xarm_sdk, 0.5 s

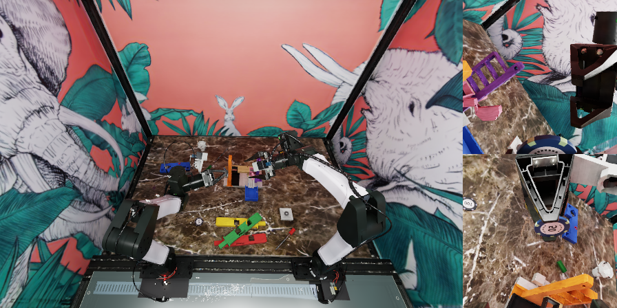R 313 -27 251, 0 89 -45, 80 27 53, 66. L 313 85 221, 36 -93 2, -56 -19 81, 39. Camera -129 56 874, 64 -1 -77, 1 -100 1
right.set_servo_cartesian([312.6, -26.6, 251.4, 130.4, -45.7, 148.4])
right.set_gripper_position(571)
left.set_servo_cartesian([313.0, 85.3, 221.4, 88.2, -36.0, 21.9])
left.set_gripper_position(337)

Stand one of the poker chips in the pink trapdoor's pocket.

right.set_servo_cartesian([315.6, -12.8, 258.9, 125.8, -43.9, 154.4])
right.set_gripper_position(575)
left.set_servo_cartesian([313.0, 85.3, 221.6, 88.2, -36.0, 21.9])
left.set_gripper_position(222)
